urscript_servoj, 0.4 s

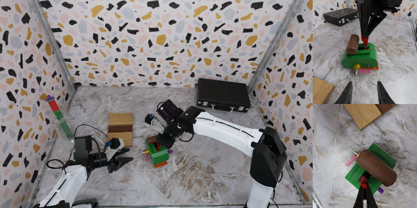R joints 50 107 89 -49 -10 -7, 275 46 140, 14 40 -90, 85 -51 -10, 5. L joints 6 61 21 -14 65 49, 221 176 123, 36 -88 -32, -92 -39 3, 39. Camera -136 88 848, 66 -4 -75, -2 -100 3
servoj([0.8679, 1.8639, 1.5560, -0.8469, -0.1741, -0.1304]) # right
rq_move(241) # right
servoj([0.1133, 1.0604, 0.3722, -0.2458, 1.1377, 0.8500]) # left
rq_move(154) # left

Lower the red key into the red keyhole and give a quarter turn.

servoj([0.8748, 1.8524, 1.5522, -0.8377, -0.1703, -0.1202]) # right
rq_move(255) # right
servoj([0.1133, 1.0604, 0.3722, -0.2458, 1.1377, 0.8492]) # left
rq_move(151) # left
